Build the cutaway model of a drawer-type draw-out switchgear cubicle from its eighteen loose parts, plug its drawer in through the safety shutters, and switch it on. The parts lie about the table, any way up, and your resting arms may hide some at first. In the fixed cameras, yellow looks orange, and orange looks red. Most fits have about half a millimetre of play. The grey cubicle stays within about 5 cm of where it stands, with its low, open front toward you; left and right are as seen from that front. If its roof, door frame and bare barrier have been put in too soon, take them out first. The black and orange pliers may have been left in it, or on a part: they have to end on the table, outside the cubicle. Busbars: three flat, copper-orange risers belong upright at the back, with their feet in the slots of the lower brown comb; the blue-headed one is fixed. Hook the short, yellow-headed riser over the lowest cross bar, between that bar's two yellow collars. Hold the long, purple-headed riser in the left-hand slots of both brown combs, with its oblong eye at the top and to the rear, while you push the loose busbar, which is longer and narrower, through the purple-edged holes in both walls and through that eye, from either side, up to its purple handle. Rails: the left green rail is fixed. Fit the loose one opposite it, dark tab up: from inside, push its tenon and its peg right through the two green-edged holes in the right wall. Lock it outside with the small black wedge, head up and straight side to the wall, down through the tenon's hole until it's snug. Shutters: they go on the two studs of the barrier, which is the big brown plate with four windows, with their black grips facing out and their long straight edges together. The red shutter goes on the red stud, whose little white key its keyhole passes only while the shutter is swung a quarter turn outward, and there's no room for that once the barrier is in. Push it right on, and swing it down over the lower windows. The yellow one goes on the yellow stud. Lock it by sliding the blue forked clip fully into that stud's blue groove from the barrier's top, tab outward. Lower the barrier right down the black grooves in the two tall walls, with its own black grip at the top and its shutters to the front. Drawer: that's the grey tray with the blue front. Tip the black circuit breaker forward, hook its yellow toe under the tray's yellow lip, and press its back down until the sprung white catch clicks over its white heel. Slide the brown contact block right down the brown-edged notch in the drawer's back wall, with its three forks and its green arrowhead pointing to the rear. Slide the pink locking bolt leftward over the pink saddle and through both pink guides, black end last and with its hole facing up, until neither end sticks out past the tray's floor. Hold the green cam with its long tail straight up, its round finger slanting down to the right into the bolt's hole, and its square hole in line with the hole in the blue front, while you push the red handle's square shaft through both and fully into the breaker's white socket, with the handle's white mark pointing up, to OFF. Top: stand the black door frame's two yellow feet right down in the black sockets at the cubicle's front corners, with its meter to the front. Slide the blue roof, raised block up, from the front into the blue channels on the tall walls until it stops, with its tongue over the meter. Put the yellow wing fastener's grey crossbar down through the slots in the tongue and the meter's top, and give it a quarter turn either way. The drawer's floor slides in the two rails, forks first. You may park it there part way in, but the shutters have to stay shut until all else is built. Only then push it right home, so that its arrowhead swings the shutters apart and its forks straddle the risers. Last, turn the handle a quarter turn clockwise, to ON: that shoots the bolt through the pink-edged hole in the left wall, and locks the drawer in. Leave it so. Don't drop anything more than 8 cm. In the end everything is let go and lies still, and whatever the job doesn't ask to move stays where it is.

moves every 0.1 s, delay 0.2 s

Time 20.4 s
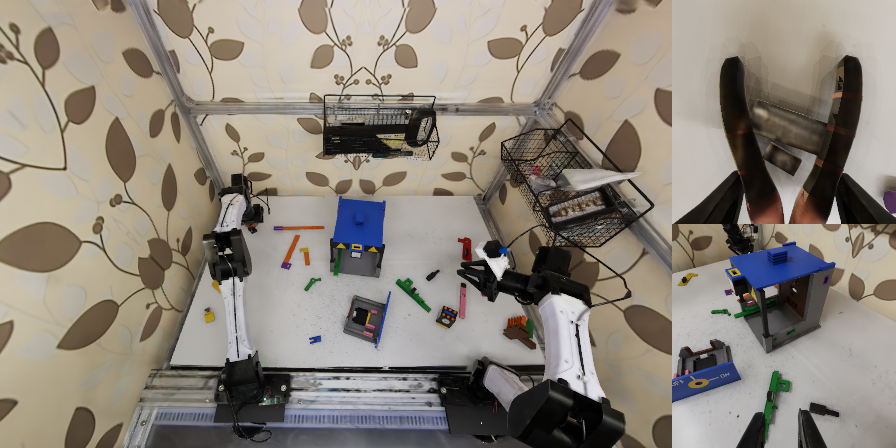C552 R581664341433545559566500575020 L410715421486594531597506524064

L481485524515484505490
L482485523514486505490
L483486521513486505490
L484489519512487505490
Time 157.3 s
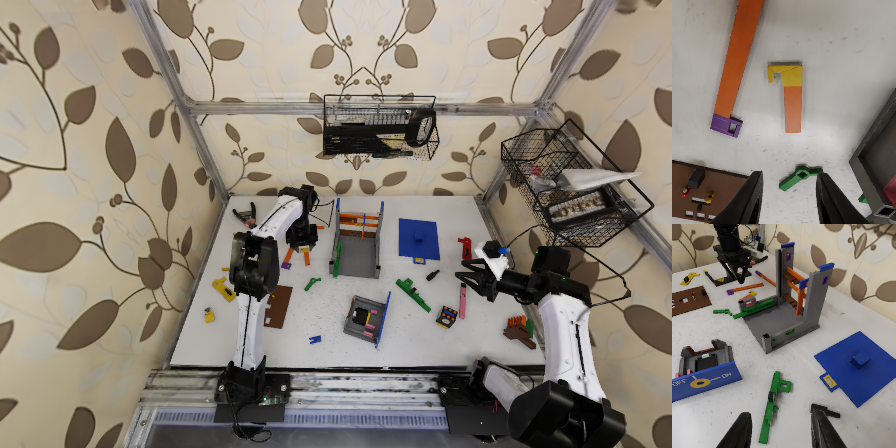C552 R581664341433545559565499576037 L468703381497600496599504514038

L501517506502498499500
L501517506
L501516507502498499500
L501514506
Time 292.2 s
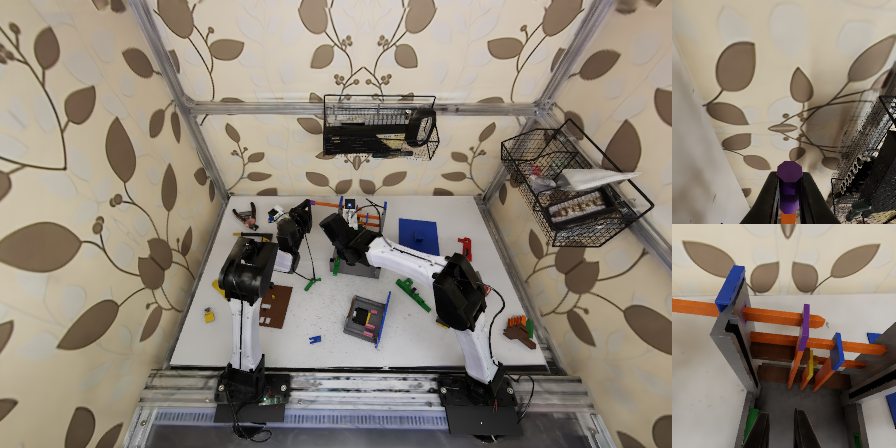C552 R512681393513554583599496487015 L471686416524499597501400499015

R498503500
R497501500
R497501500
R498501500
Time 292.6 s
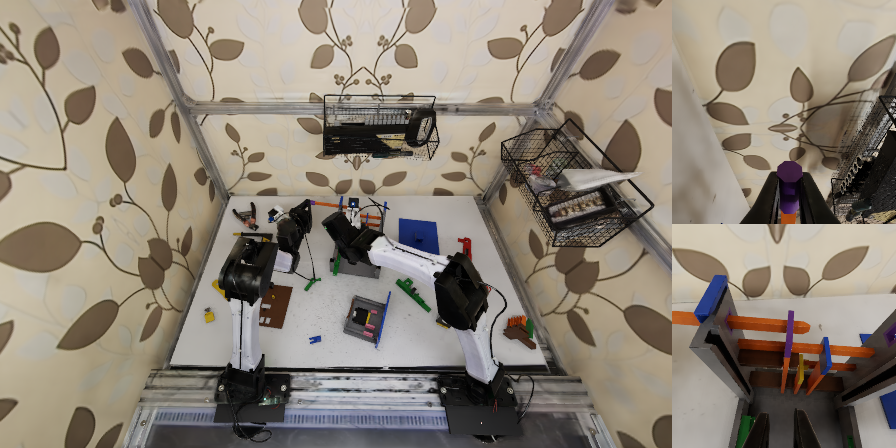C552 R513682393514554583599497485015 L471686416524499597501400499015

R499502500
R499502500
R499502500
R499503500
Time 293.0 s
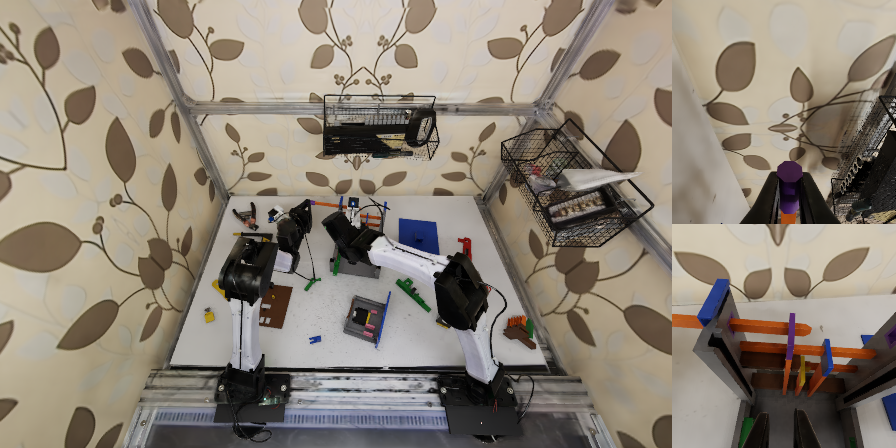C552 R513682393514553583599497486015 L471686416524499597501400499015

R500502500
R500502500
R499502500
R499503500
R499502500
R500502500
R500502500
R503498487497499499500
R507494474496498498500
R513490462494497498500
R514481454495496499500
R512475452495496501500
R508480466497497502500
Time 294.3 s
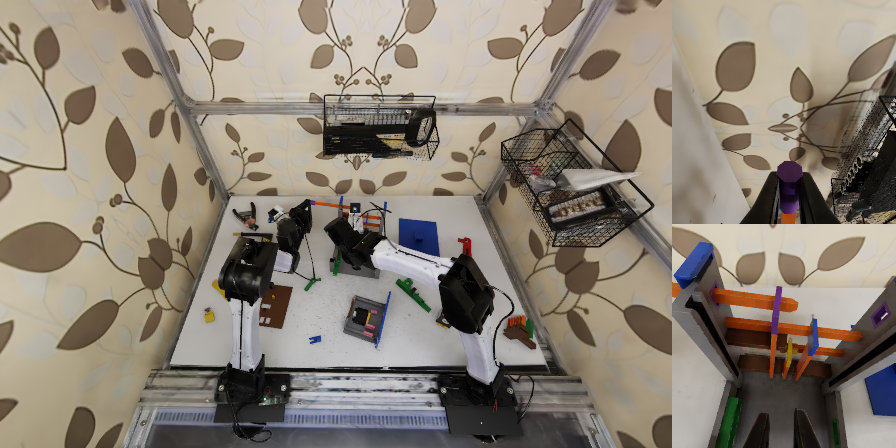C552 R517683385515557581599490488015 L471685416524499597501400498015

R511489466495497501500
R516497463494497500500
R520498456493497499500
R513493466495498501500
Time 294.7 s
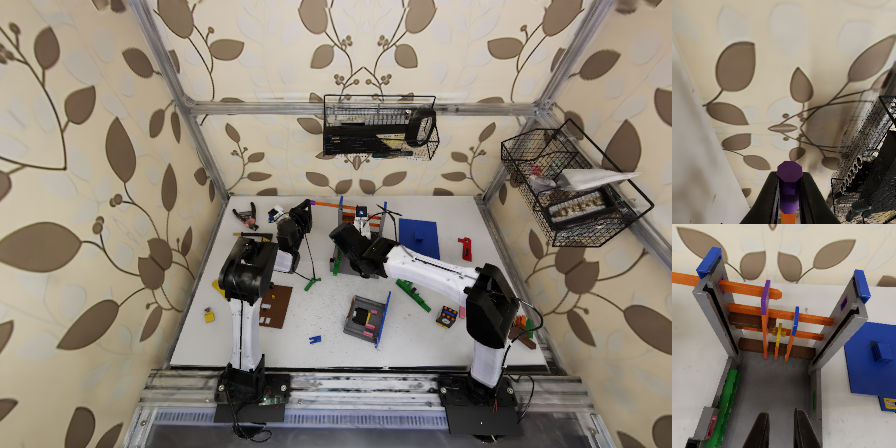C552 R521678375513560579599489492015 L471685416524499597501400498015

R519491472494497500500
R527495474491497498500
R536500471489496496500
R541498479487494495500
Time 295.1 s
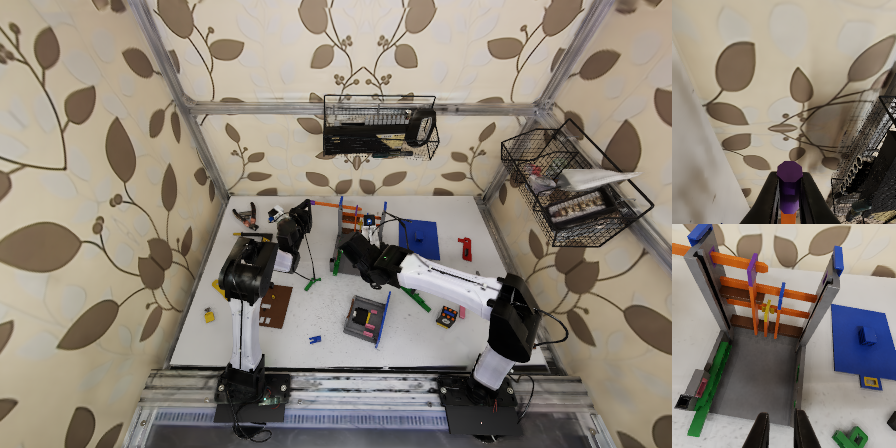C552 R526677366511563577599488496015 L471685416524499597501400498015

R546498488485493494500
R544500494484493493500
R543502491482490494500
R541504485481487494500
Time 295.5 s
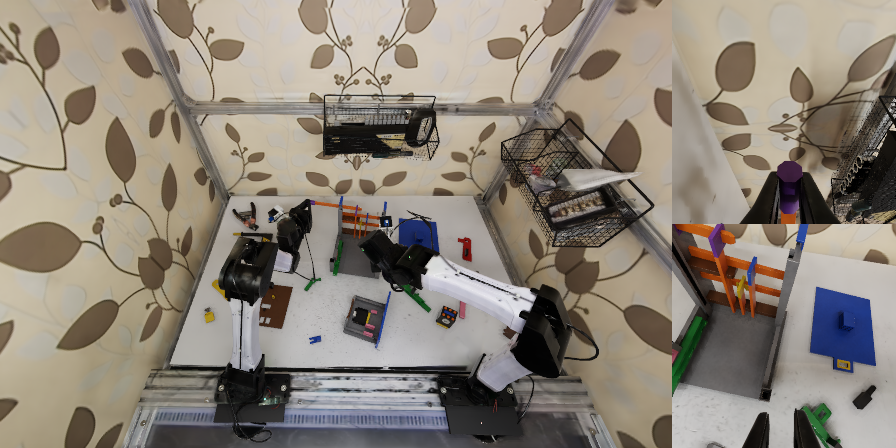C552 R540675364512571569599484500015 L471685416524499597501400498015

R540503483482487496500
R538501477482485498500
R536501473482484499500
R535502471482483500500
